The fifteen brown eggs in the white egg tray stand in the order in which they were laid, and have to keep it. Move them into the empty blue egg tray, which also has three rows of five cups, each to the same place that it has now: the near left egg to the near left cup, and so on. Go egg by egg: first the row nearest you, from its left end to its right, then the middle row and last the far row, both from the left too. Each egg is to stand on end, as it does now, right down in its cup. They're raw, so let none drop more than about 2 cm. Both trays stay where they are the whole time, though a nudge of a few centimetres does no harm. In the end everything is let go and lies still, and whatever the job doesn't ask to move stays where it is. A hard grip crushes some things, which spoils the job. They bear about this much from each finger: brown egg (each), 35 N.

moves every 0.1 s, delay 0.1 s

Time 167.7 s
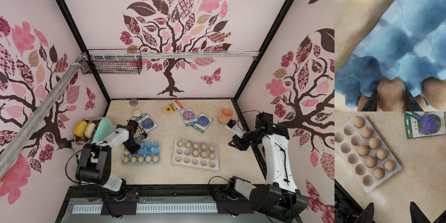C550 R586666335466588533570500571049 L445709340500600500571500430038

hold
hold
hold
L500499498499500500514
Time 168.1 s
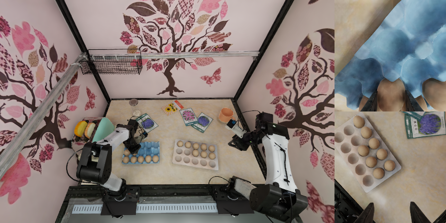C550 R586666335466588533570500571049 L445709340500600499571500430038

L500499498499500500512
L500499498499500500507
hold
L500491499504500499500
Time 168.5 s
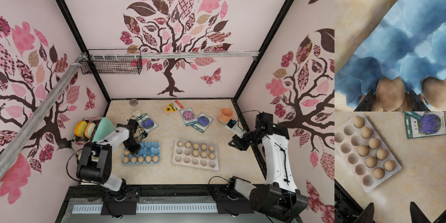C550 R586666335466588533570500571049 L445709340500600498571499430050

L500483499509500498500
L506472499515503497500
L512465497518505496500
L525475494513510497500
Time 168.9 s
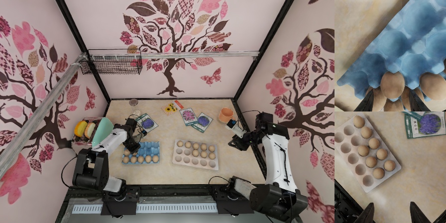C550 R586666335466588533570500571049 L446702341501600509571505430050

L536486492506514498500
L542498493498513500500
L543500497495509500500
L544499501495505500500
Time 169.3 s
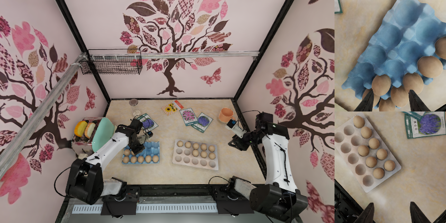C550 R586666335466588533570500571049 L456697339505599514559508420050

L544499502495502500500
L544499500495501501500
L543499499495500501500
L543500498495499502500
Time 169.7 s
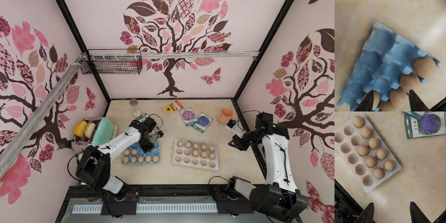C550 R586666335466588533570500571049 L471697340505600508552504415050

L543499497496498502500
L543500497496497502500
L542500496497497502500
L542501496497496502500
